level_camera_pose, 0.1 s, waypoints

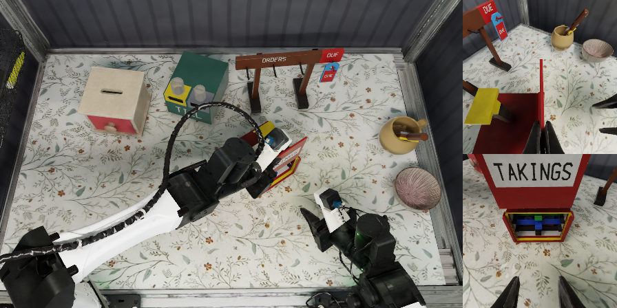R 197 811 215, -49 48 73, 83 -1 56, 36. L 99 713 295, 70 51 50, 57 1 -82, 4. Camera 928, 1 92 40, 100 -1 0
R549703304451548573583499556036 L525678324570551550557501418004

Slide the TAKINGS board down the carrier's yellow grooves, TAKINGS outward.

R549703304450548572582500557036 L526677325571549551558501419000
